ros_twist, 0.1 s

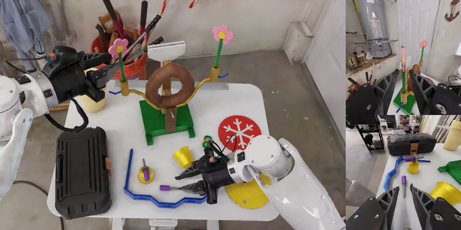R 340 -61 41, 0 77 -64, 100 -1 -1, 25. L 496 93 343, 66 -72 -21, -74 -67 0, 30. Camera 7 -15 868, 56 -3 -83, -1 -100 3

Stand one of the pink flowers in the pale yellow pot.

right_twist: {linear: {x: 0.000, y: 0.000, z: 0.000}, angular: {x: 0.00, y: 0.00, z: 0.00}}
right_gripper: {position: 0.025}
left_twist: {linear: {x: 0.005, y: -0.012, z: -0.011}, angular: {x: 0.00, y: 0.00, z: 0.00}}
left_gripper: {position: 0.030}
